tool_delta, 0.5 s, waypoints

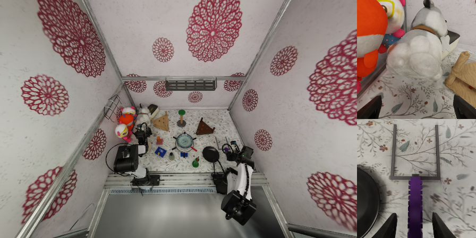R 418 825 310, 1 81 58, 100 -1 0, 44. L -333 780 521, -32 29 90, 94 -4 35, 93. Camera 897, 0 77 64, 100 1 0

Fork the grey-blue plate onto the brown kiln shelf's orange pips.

R503502540499501502499
